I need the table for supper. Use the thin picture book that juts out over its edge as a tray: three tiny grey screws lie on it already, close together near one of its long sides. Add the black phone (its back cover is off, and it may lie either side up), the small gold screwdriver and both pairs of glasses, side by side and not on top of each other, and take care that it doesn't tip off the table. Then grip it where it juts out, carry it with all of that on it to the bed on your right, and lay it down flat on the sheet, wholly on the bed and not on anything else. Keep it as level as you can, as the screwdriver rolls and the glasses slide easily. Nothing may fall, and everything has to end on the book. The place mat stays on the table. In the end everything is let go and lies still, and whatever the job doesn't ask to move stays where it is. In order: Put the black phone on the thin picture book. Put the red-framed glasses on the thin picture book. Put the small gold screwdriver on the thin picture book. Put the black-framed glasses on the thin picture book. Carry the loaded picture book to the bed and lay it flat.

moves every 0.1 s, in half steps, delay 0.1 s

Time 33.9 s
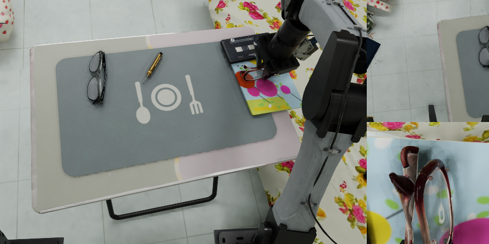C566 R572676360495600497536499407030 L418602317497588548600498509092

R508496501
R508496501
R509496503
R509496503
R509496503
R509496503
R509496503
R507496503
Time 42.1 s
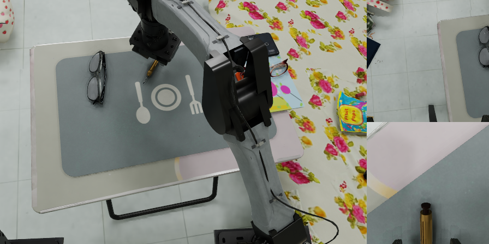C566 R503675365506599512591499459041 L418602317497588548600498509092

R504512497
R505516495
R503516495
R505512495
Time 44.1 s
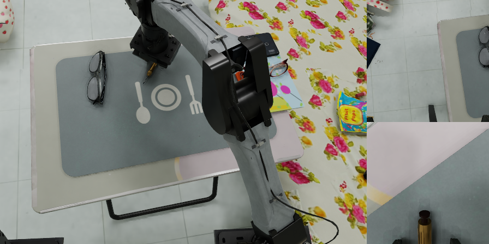C566 R503678365506599512591500459021 L418602317497588548600498509092

R496506486496498499486
R496506486
R496506486
R496506488
R491476495502498502500
R486446502509498505500
R486416504511498508491
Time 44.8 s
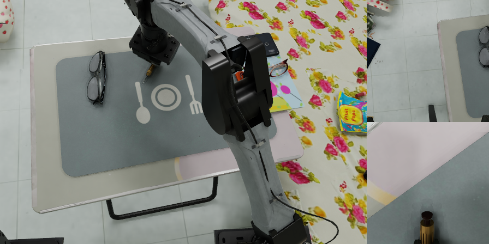C566 R503678365506599512591500459010 L418602317497588548600498509092

R486386504516498510491
R537384504512514510491
R592388504507528509491
R635404507502544510491
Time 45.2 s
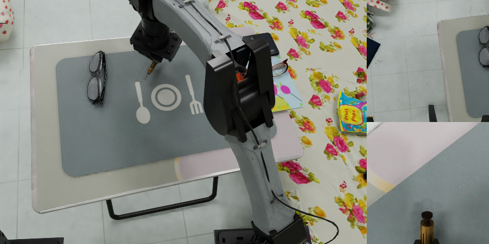C566 R507669364506599512589500455010 L418602317497588548600498509092

R660432511498554511491
R659454509496556511491
R648462501496554511491
R643454506504552512491
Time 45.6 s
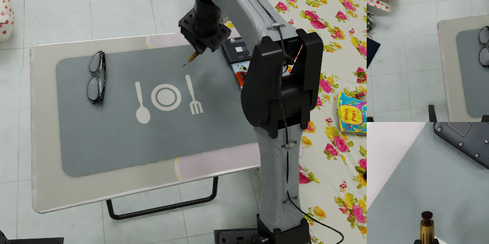C566 R536666368508600505570497429010 L418602317497588548600498509092

R644442514510554513491
R648450517510554511491
R651462522507554509491
R632478530511548506491
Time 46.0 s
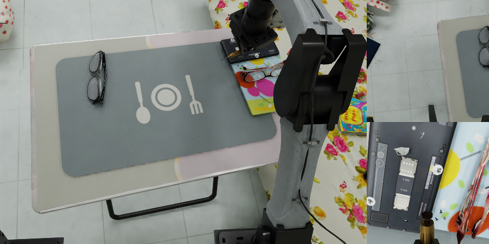C566 R564663370507600502545499411010 L418602317497588548600498509092

R613504535513540506491
R558554507499524506491
R515582492493510507491
R489576483491502507491
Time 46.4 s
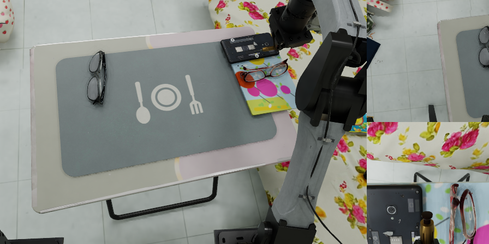C566 R581668374508600505528502404010 L418602317497588548600498509092

R483564484493500507491
R483534493497498507491
R483514495
R481504497498496500491
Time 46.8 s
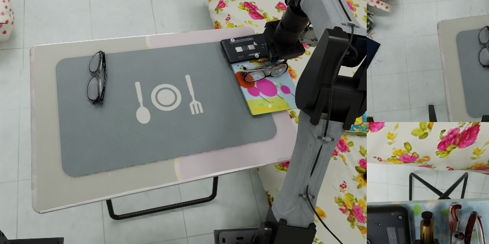C566 R580676372507600501527499404010 L418602317497588548600498509092

R479502497499494494491
R483502497499494494491
R485502496499496496491
R489500498
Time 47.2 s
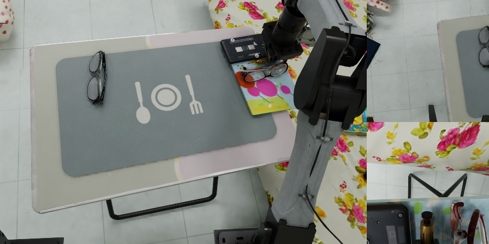C566 R579677372509600501529498404010 L418602317497588548600498509092

R491498497
R491498497
R491498497
R491498497
R491498497
R491498497
R491496497
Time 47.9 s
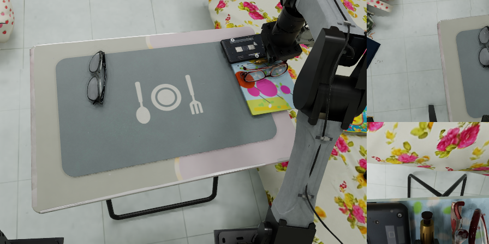C566 R579677372509600501528498404010 L418602317497588548600498509092

R492496499
R494496499
R494496499
R492494499
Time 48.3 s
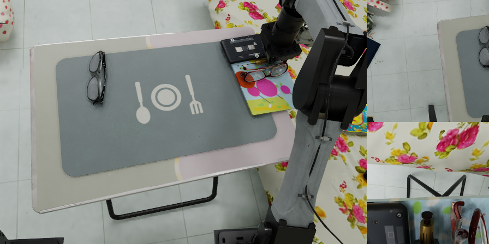C566 R579677372510599501528498404010 L418602317497588548600498509092

R492496499
R494496499
R494496499
R494494499
R492496499
R494496499
R494496499
R494496499
R494496499
R494496499
R494496499
R493466507506498501514
R495438517512498500506
R494412515514498500500
R497386517516498499500
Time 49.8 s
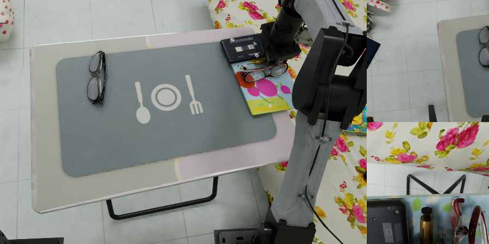C566 R578677371510599500529497404017 L418602317497588548600498509092

R466366514518484499504
R435360508520470497500
R388406494517454495511
R360452484513444494509
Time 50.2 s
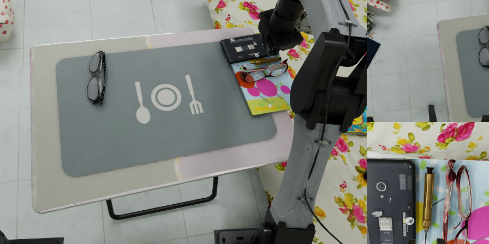C566 R568661370510599505540501408023 L418602317497588548600498509092

R353482469509442491512
R357492468506442489508
R364484471508444489512
R365472477513444490508
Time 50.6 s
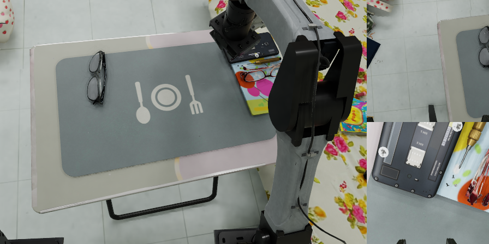C566 R540664364511599509568499426039 L418602317497588548600498509092

R360472488517444491512
R354478497519442493508
R353480495517442493511
R353482493517444493508
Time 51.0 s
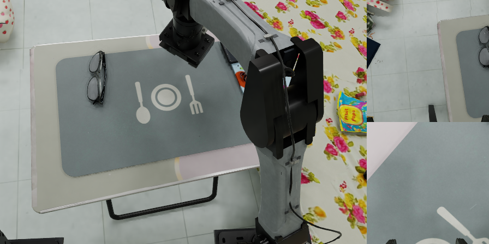C566 R513662359508598519588502452054 L418602317497588548600498509092

R353492493517444493508
R352502489515444494505
R359504490515444494500
R363500493517446495500
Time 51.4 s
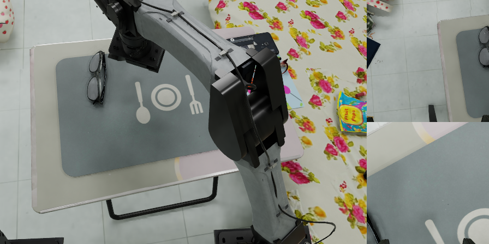C566 R487662353502596527598503481062 L418602317497588548600498509092

R388502494514454496500
R410506494511460494500
R441514499505472493500
R464522504500480490500
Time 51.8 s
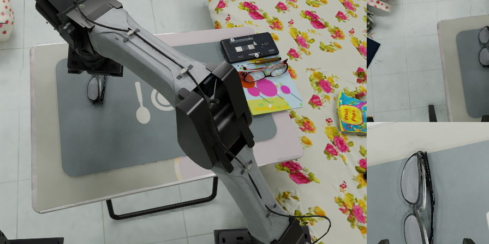C566 R468663349495595532600503505062 L418602317497588548600498509092

R486518512501488492500
R496510515501494496500
R506512513501500496500
R508520511501504496500
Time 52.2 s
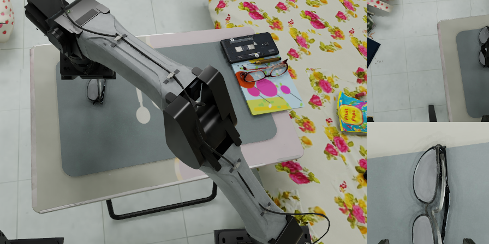C566 R467666349497595530600501508062 L418602317497588548600498509092

R508518511
R508518511
R508516511
R507516509
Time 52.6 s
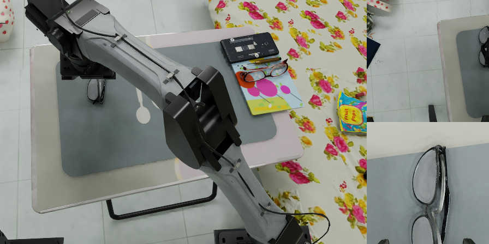C566 R467666349497595530600500508062 L418602317497588548600498509092

R507516509
R508516511
R508516511
R508514511
R507516509
R507516509
R508516511
R508514511
R508512511
R506512509
R506512509
R506512511
R508512511
R508512511
R508512511
R506512511
R506514509
R506512509
R508512511
R508512511
R508514511
R508510515
R509508521502506498500
R510506525502506498500
R511502529504508499500
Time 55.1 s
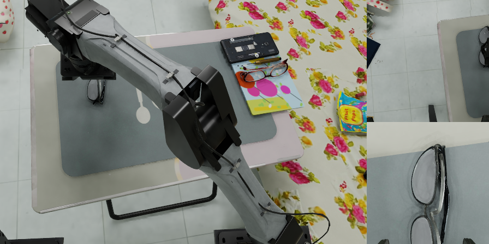C566 R467667349498595530600500508062 L418602317497588548600498509092

R514498534504508499500
R516494538504508501500
R516494540504508501500
R516502536504508499500
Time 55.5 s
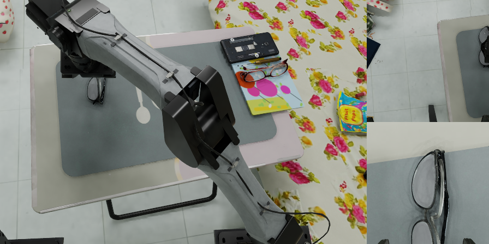C566 R467666351497595531600501506062 L418602317497588548600498509092

R514508534502508500500
R513512530502508498500
R514514526502508500500
R516512524504506499500
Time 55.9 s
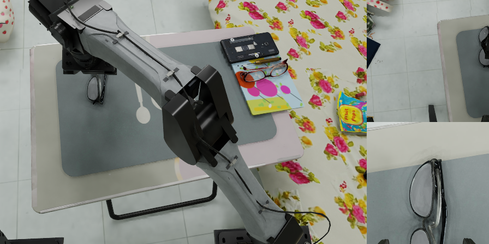C566 R467667353497595531600501505062 L418602317497588548600498509092

R515514520504506499500
R519512517502506500500
R515504520504506501500
R513500520504506501500
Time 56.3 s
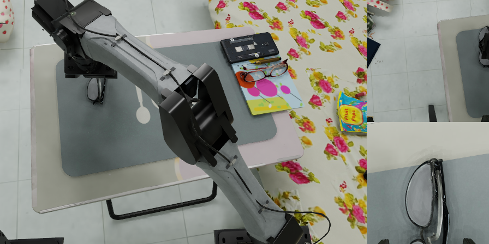C566 R468672353498595531600500505062 L418602317497588548600498509092

R513492520505506503500
R514492522505506503500
R515496520504506501500
R513490520505506503500
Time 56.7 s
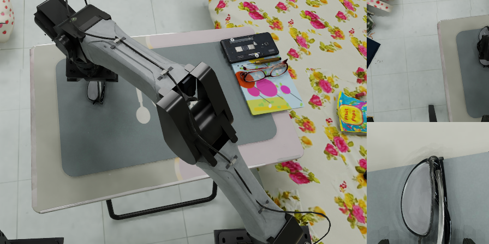C566 R468675353498595531600500505062 L418602317497588548600498509092

R513486520505504503500
R513480520505504503500
R509478519504504501500
R507482517504504501500
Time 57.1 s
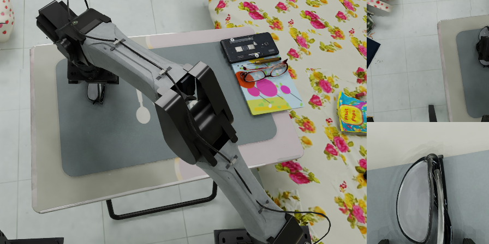C566 R468677352499595530600500505062 L418602317497588548600498509092

R504486515
R504490512504502501500
R502496510502502500500
R501500506
R499502504502500498500
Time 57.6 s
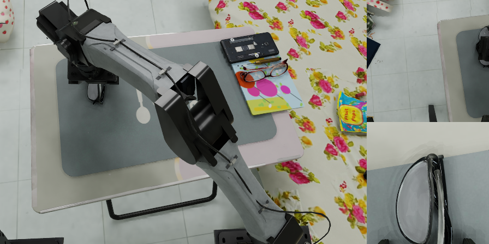C566 R468677353499595531600500505062 L418602317497588548600498509092

R501506504
R501504506
R503504506
R503506506
R503506506
R503506506
R503506506
R503506506
R503506506
R503506506
R503504506
R501504506
R501506506
R501506504
R501504504
R501506504
R501504504
R501506504
R501504504
R501506504
R501504504
R501506504
R501504504
R501504504
R501504504
R501504504
R501506504500500498466
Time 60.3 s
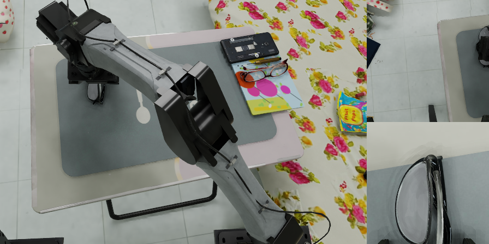C566 R468677353499595531600499505062 L418602317497588548600498509092

R501506504500500498466
R501504506500502498484
R503504506500502498494
R503504506500502500494
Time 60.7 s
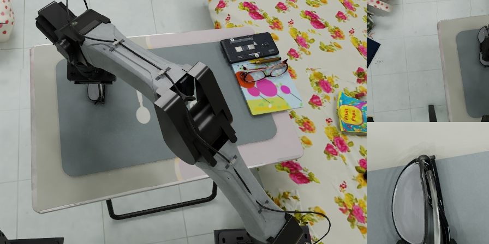C566 R468677353499595531600499505035 L418602317497588548600498509092

R503504506500500500494
R505486503500500500504
R504468501502500502500
R504436501505502505490
R505406503509502509490
R553386514512518512490
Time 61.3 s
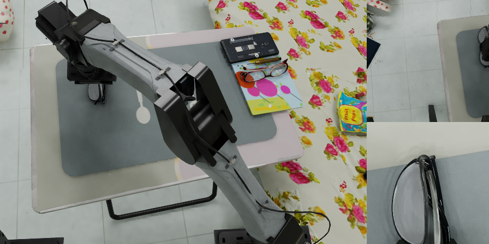C566 R470677351502596529600497505035 L418602317497588548600498509092

R597370527515536516490
R644386524512552512490
R672416525507562509490
R682452514503564506490
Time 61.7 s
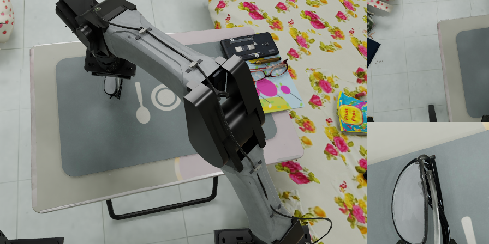C566 R488664352505595531599500485035 L418602317497588548600498509092

R679470502501564504490
R674470497503564506490
R672462499507564507490
R674458501511564506490
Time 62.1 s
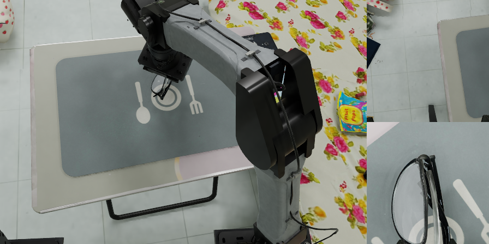C566 R517665351516596523588497453035 L418602317497588548600498509092

R676460498511562506490
R674466497509562505490
R671470493509560505490
R668472487505560505490
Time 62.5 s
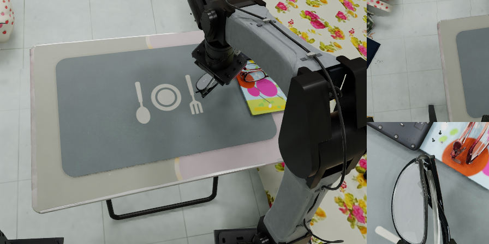C566 R546663350522596518568498426035 L418602317497588548600498509092

R667474480503560508490
R648500487501552508490
R626526492502546510490
R572548493499528508490
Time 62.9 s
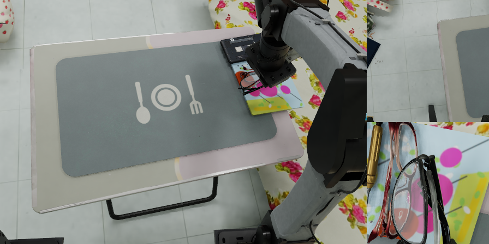C566 R573664349525596511542499409035 L418602317497588548600498509092

R530566495499514506490
R503570491495504507490
R498562490495502507490
R499534494497502505490
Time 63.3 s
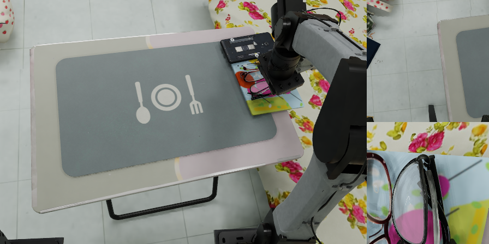C566 R577674349525596510537500407035 L418602317497588548600498509092

R499516494
R500504498500500500490
R500502498499498494490
hold
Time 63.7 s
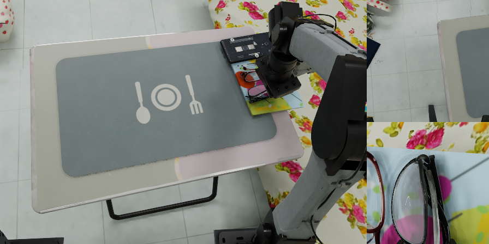C566 R577675348525596509537499407035 L418602317497588548600498509092

hold
hold
R504502497
hold
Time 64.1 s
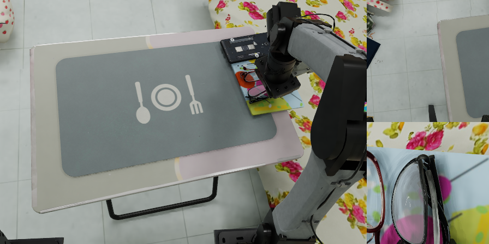C566 R577675348526596509538499407035 L418602317497588548600498509092

hold
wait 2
R500504500
R500506500
R500480512506500501514
